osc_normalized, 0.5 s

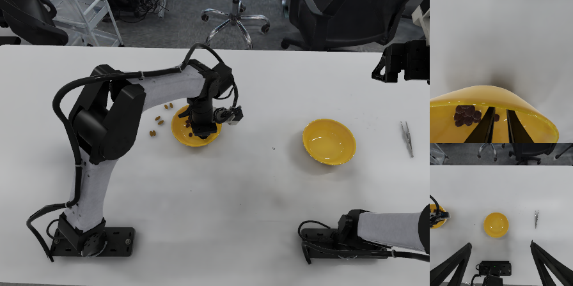R 276 -356 322, 47 1 -88, 0 -100 -1, 92. L 315 45 18, -4 1 -100, -98 -21 4, 16. Camera -81 2 715, 46 1 -89, 1 -100 -1

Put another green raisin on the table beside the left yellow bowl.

[0.000, 0.000, 0.000, 0.000, 0.000, 0.000, -1.00, -0.005, -0.001, -0.005, 0.000, 0.000, 0.000, 0.67]
